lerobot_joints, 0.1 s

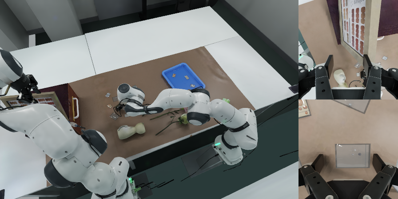R joints 53 56 -4 -60 -3 127 31, 523 225 7, 18 9 -98, 38 -92 -1, 87. L joints 39 0 -19 -73 0 74 -50, 473 630 465, 0 0 -100, 96 -27 0, 55. Camera -121 250 1150, 48 -18 -86, -35 -94 0
{"right_j1.pos": 53.5, "right_j2.pos": 55.6, "right_j3.pos": -4.4, "right_j4.pos": -60.1, "right_j5.pos": -2.8, "right_j6.pos": 126.5, "right_j7.pos": 31.4, "right_grip.pos": 100, "left_j1.pos": 39.2, "left_j2.pos": 0.3, "left_j3.pos": -19.0, "left_j4.pos": -72.9, "left_j5.pos": 0.0, "left_j6.pos": 73.9, "left_j7.pos": -50.0, "left_grip.pos": 62}

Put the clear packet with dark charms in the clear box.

{"right_j1.pos": 53.5, "right_j2.pos": 55.6, "right_j3.pos": -4.4, "right_j4.pos": -60.0, "right_j5.pos": -2.8, "right_j6.pos": 126.4, "right_j7.pos": 31.4, "right_grip.pos": 99, "left_j1.pos": 39.2, "left_j2.pos": 0.3, "left_j3.pos": -19.0, "left_j4.pos": -72.9, "left_j5.pos": 0.0, "left_j6.pos": 73.9, "left_j7.pos": -50.0, "left_grip.pos": 63}
